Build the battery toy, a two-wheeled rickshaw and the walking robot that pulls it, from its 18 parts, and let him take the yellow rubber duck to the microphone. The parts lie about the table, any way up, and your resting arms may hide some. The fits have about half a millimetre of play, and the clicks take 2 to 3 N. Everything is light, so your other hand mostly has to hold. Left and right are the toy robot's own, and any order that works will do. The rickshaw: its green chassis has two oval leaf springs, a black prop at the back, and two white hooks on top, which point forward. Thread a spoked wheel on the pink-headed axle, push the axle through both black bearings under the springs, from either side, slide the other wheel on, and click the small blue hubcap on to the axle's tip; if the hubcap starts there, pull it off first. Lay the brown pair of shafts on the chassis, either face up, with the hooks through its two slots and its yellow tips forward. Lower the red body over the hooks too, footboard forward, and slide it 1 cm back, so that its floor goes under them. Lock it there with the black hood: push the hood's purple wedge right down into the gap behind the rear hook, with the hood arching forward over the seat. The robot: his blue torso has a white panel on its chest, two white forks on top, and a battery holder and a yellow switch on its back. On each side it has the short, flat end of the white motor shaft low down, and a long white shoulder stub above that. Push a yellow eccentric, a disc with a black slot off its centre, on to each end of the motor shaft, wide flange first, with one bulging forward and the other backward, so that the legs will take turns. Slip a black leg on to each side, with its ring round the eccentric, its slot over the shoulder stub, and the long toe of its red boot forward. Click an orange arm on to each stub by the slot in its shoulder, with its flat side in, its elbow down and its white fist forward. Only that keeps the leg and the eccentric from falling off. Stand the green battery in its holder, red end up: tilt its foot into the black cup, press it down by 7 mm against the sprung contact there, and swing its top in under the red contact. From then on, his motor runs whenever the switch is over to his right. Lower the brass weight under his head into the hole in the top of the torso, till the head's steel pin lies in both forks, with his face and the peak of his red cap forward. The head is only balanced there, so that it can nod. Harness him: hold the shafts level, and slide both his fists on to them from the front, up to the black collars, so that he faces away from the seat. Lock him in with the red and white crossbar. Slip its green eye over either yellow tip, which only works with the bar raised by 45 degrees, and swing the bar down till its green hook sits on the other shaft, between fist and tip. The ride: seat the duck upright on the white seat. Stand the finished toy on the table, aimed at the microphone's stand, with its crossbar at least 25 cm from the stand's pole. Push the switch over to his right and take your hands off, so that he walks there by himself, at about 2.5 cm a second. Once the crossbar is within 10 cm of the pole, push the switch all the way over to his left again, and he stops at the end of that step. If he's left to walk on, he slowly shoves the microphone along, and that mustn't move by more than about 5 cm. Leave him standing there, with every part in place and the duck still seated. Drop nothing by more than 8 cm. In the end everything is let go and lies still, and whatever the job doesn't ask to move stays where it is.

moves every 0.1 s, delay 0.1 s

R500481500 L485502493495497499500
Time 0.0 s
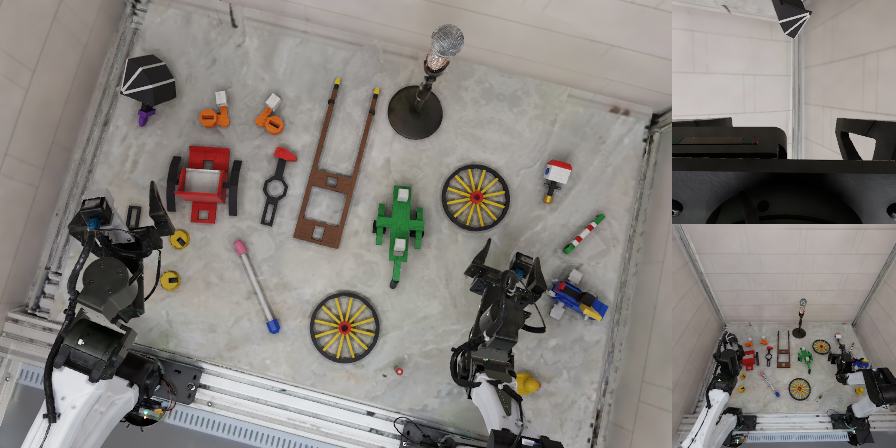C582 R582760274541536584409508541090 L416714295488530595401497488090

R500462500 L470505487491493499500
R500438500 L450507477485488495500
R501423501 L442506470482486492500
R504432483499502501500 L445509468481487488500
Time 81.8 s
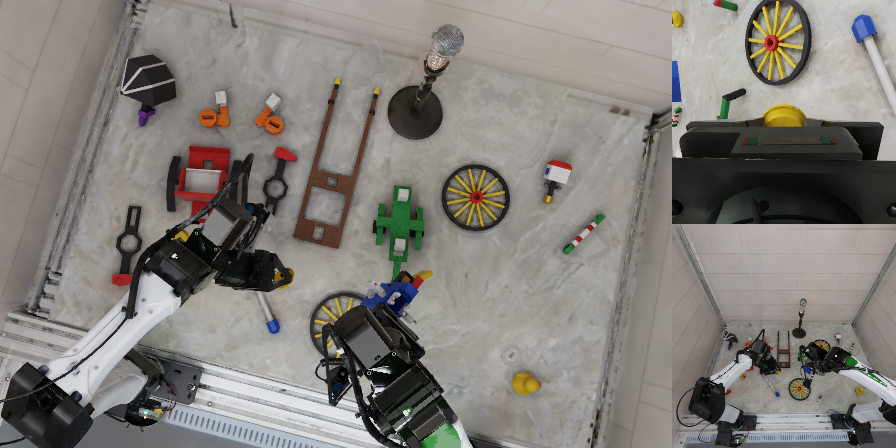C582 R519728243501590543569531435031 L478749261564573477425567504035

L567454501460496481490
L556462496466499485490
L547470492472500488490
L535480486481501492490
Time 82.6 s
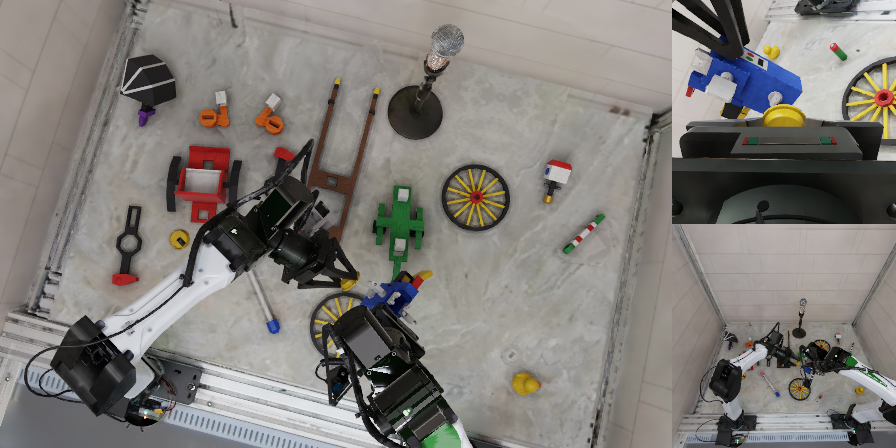C582 R519728243501590543569531435031 L505737260577546456439573468035

L503497498496502497490
L502497497496502497490
L501497497496502497490
L501497497496503497490
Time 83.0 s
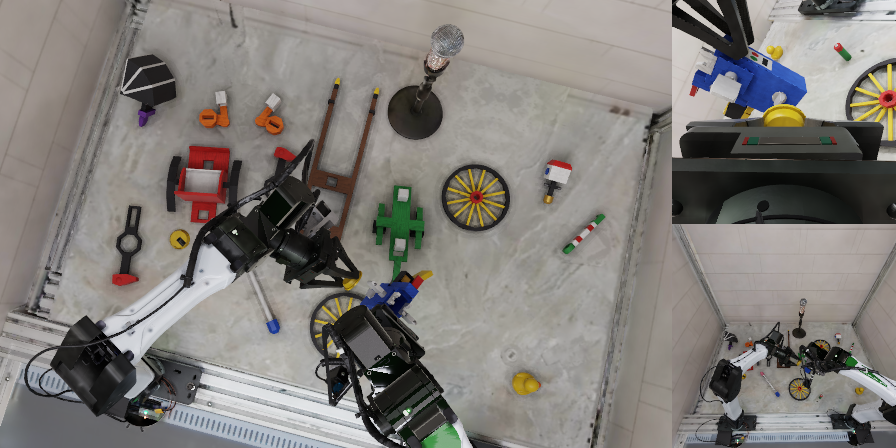C582 R519728243501590543569531435032 L505737260578545457440573468035

L501498497497503497490
L501498497497503497490
L501498497497503497490
L501498497497503497490
L501498497497503497490
L501498496497503497490
L501498496497503497490
L501499497497502498490
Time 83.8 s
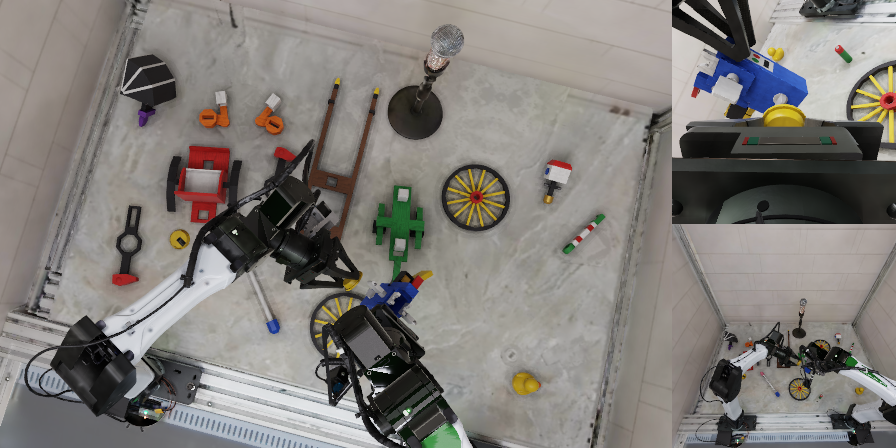C582 R519728243501590543569531435032 L505737260578544456440573467035

L501499498498502498490
L501500498498502498490
L501500498498502498490
L501500498498502498490
L501500498498502499490
L501500498498502499490
hold
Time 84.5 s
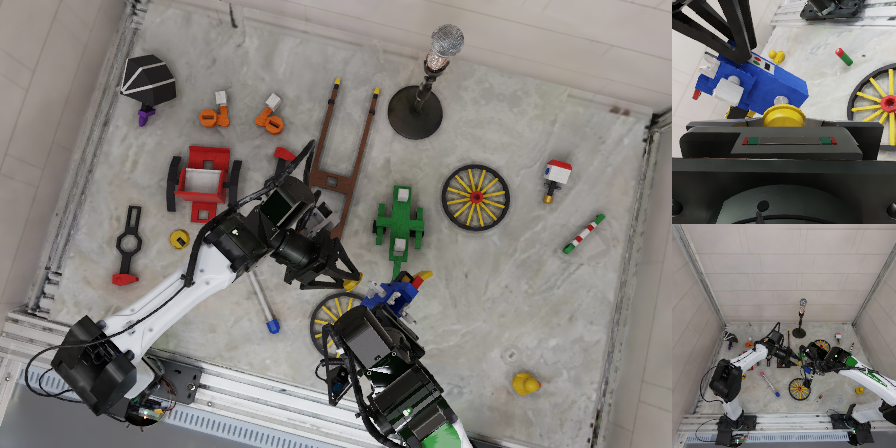C582 R519728243501590543569531435032 L505736260578543455440573467035

hold
L501498499
hold
hold
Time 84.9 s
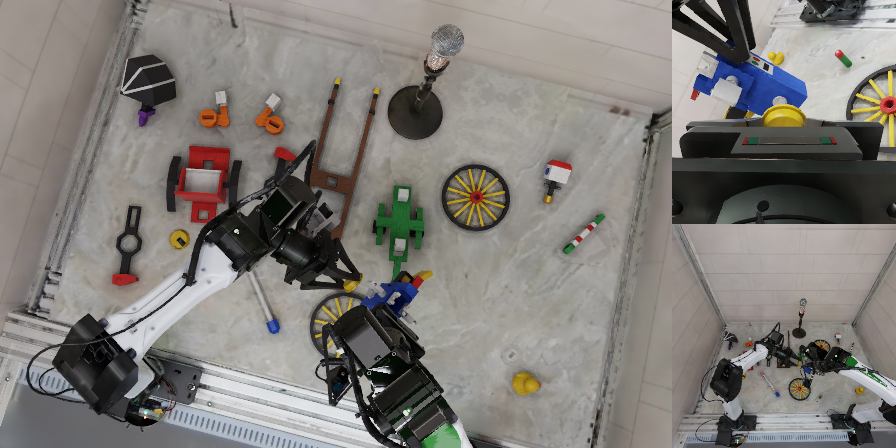C582 R519728243501590543569531435032 L505737259578543454440573466035

L500498500
L500497500
L501498500
L501498500
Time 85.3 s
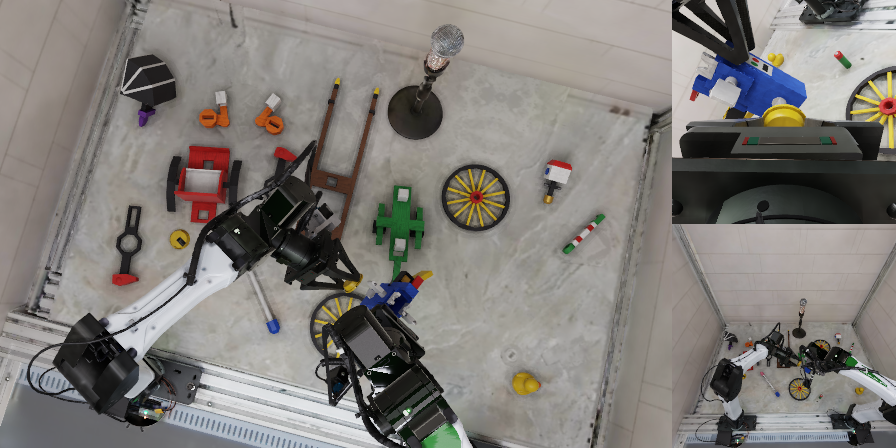C582 R519728243501590543569531435032 L505737259578542453440573466035

L501498500
L503499498
L506500495
L506500497
L507501496500500499490
L506502496
L506504496
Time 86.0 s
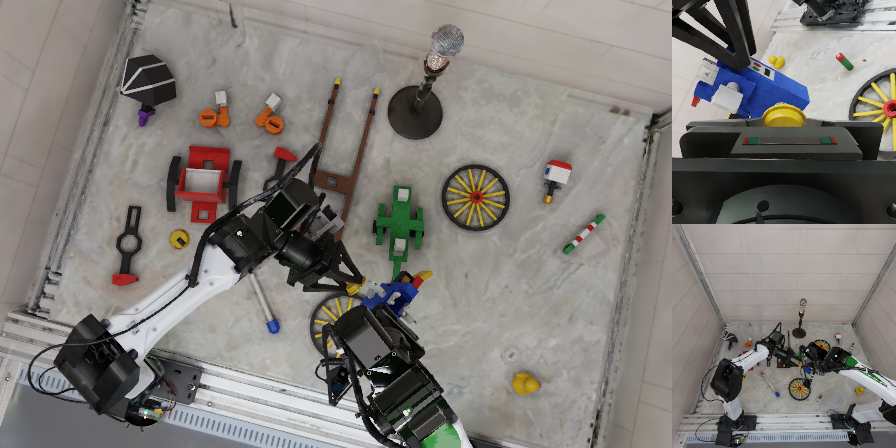C582 R519728243501590543569531435032 L507736258578542453441574468035

L506505495
L506505495499499500490
L506505496
L504504498
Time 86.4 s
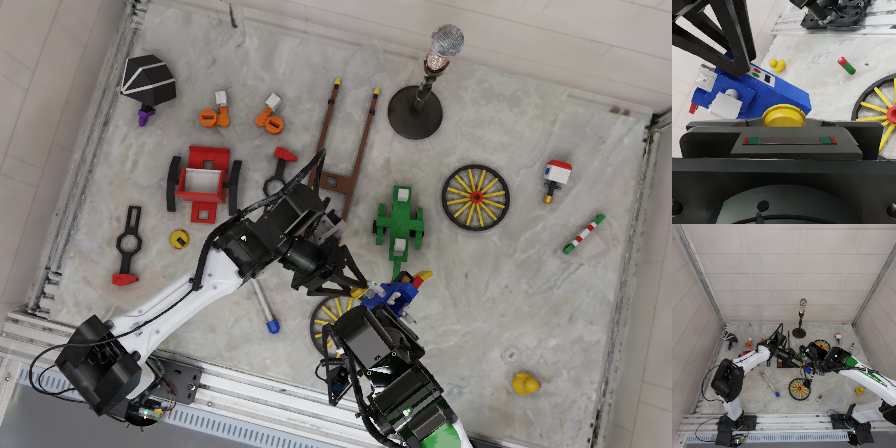C582 R519728243501590543569531435032 L508737256578541452441574468035

L503503500
L502503501
L501503501
L501504501
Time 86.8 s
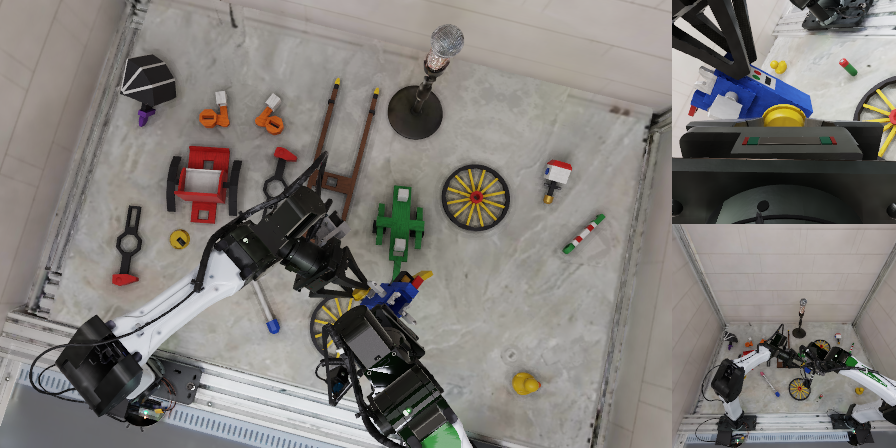C582 R519728243501590543569531435032 L509737256578540452442574467035

L500504501
L500504501
L500504501
L500504501
L500504501
L500504501
L501503501
L501502501
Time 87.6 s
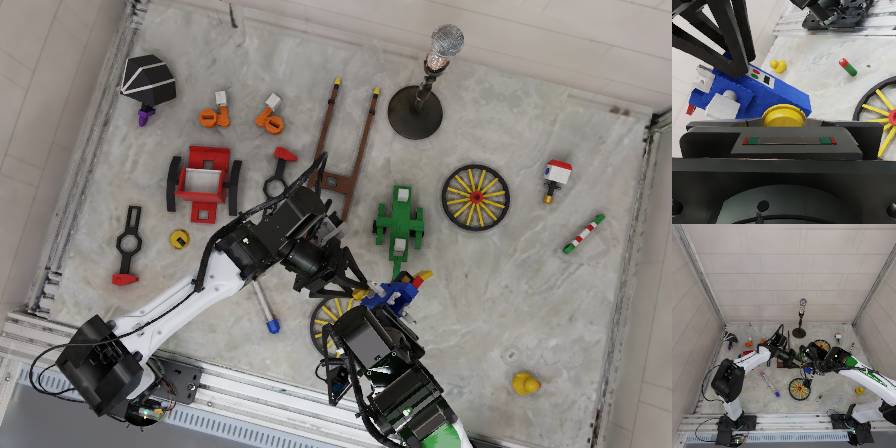C582 R519728243501590543569531435032 L509738256578540452442574467035

hold
hold
hold
L500502499500500500490
L500502497500501500490
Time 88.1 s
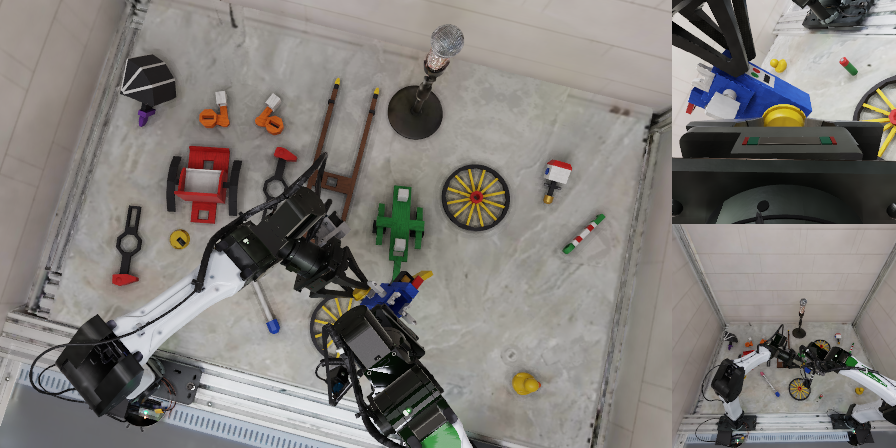C582 R519728243501590543569531435032 L509738256578540452442574466035

L500501497
hold
hold
hold
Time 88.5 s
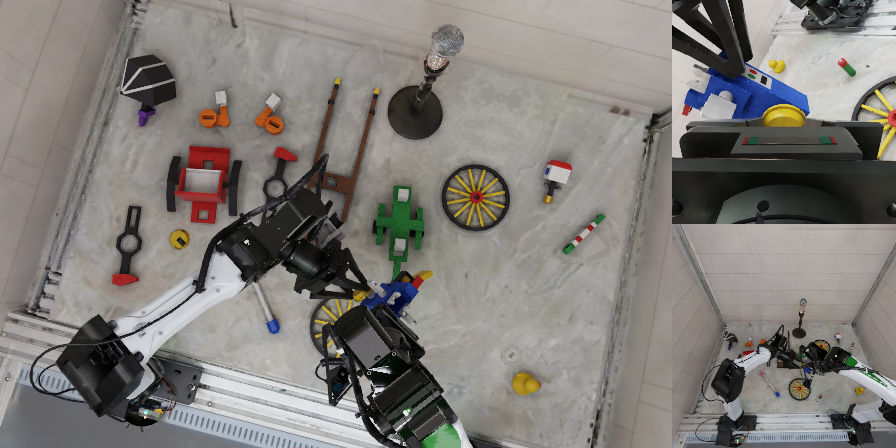C582 R519728243501590543569531435032 L509738255578540452441574467035

hold
L501500499
L503500497
L504501496
L505501496499501500490
L506503496
L506503496
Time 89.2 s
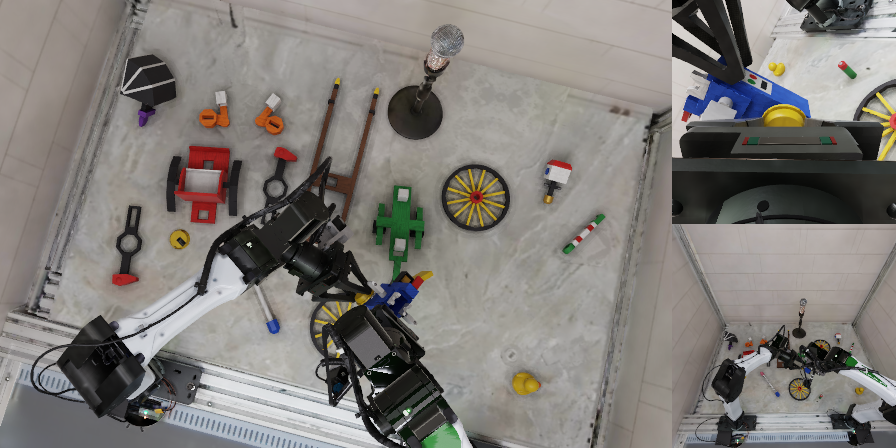C582 R519728243501590543569531435032 L510738254577540451441574468035

L506502496
L504502497
L502501499
hold
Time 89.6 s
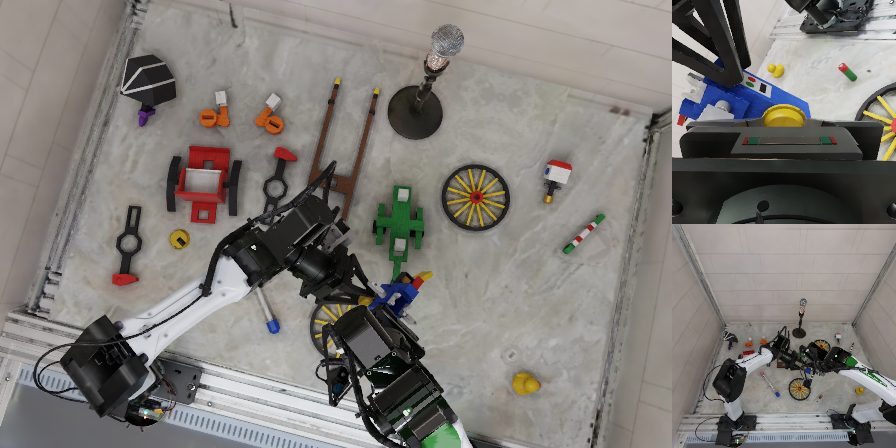C582 R519728243501590543569530435032 L512739253577540450441574467035

hold
hold
L500500500500500500514
L500500500500500500506
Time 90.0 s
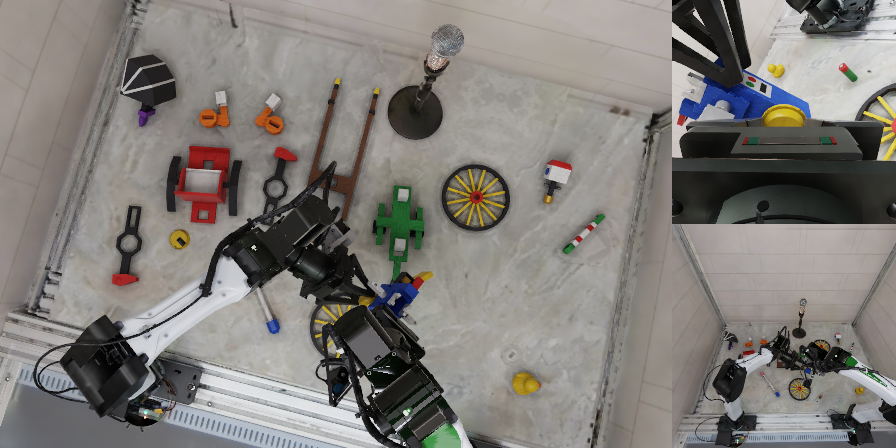C582 R519728243501590543569530435032 L512739253577540451441574467036

L498499502500500500512
L496499503500500500505
L490496509500500500506
L485494512
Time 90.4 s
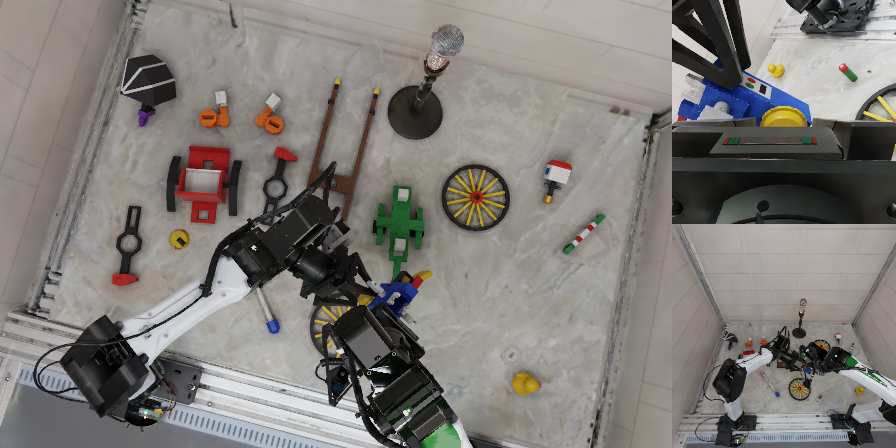C582 R519728243500590543569531435032 L512739253577540450441573467049

L469494518505498501500
L456493522509497501500
L437499517518494504500
L422505511526492508500
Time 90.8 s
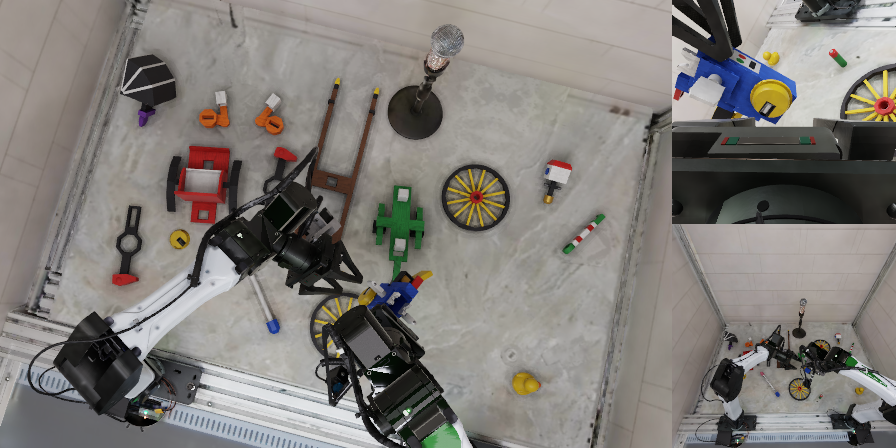C582 R519728243500590543569531435032 L503741259578544455440573467049

L414512506530492513496
L414516508532492517500
L414522511530494521495
L412526510527496524500
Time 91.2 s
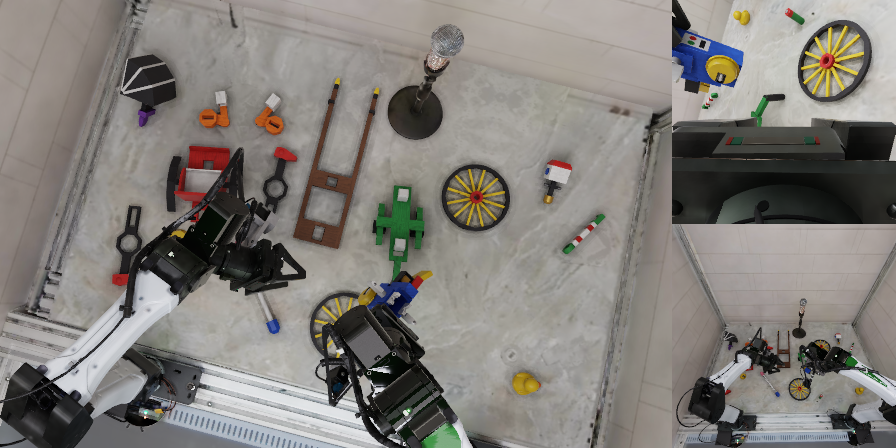C582 R519728243500590543569531435032 L478743261576561478436574479046

L410527509523499527500
L408527506520502530500
L408527503516505531500
L407527500512507532500
